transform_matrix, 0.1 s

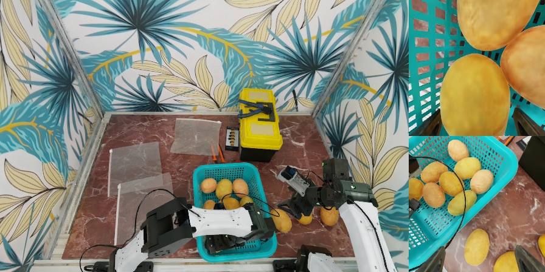R 191 -244 181, 34 48 -81, 78 -63 -5, 79. L 84 -16 45, 5 35 -94, 26 -91 -33, 81. Camera -120 49 895, 63 -2 -78, -2 -100 2
right matrix: 0.531 0.775 0.342 0.191 0.611 -0.630 0.480 -0.244 0.588 -0.046 -0.808 0.181; gripper: 0.079
left matrix: 0.966 0.256 0.047 0.084 0.224 -0.910 0.349 -0.016 0.132 -0.326 -0.936 0.045; gripper: 0.081

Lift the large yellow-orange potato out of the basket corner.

right matrix: 0.259 0.928 0.269 0.186 0.636 -0.373 0.675 -0.222 0.727 -0.004 -0.687 0.208; gripper: 0.080
left matrix: 0.963 0.264 0.050 0.088 0.234 -0.917 0.323 -0.018 0.131 -0.299 -0.945 0.036; gripper: 0.080
